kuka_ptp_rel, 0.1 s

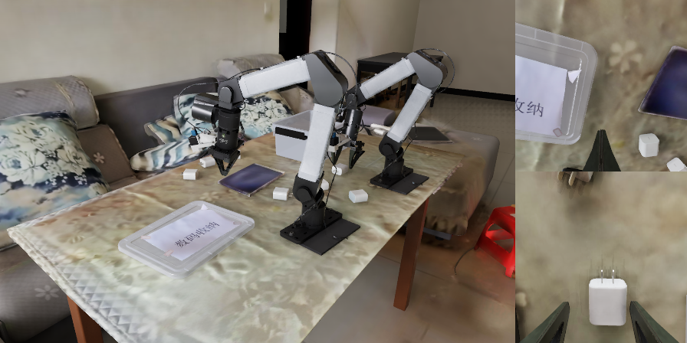R joints 11 68 33 -53 -18 -78, 152 -147 39, -2 31 -95, 100 0 -3, 66. L joints 24 80 62 -62 5 0, 250 324 120, 19 -1 -98, 39 -92 9, 0. Camera -533 988 553, 64 -66 -39, -71 -70 0

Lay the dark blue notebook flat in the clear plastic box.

R: PTP_REL {A1 -0.09, A2 -0.44, A3 3.04, A4 -3.66, A5 -0.07, A6 0.13}
R: GRIP(22.7)
L: PTP_REL {A1 -0.23, A2 0.23, A3 -0.69, A4 1.38, A5 0.75, A6 0.02}
